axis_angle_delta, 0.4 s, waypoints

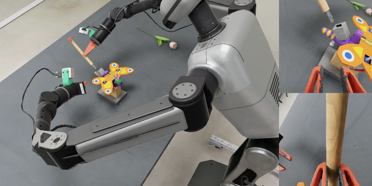R 582 -14 187, 24 83 -50, 52 -54 -66, 13. L 498 127 161, 14 -88 -44, -89 -31 32, 18. Camera -115 694 983, 34 -58 -74, -86 -50 0

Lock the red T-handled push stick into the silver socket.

right position: -0.1 0.0 -0.2; rotation: -0.11 0.17 -0.98 0.3; gripper: 0.0
left position: 1.4 0.3 7.4; rotation: 0.16 -0.97 -0.16 38.2; gripper: 1.9
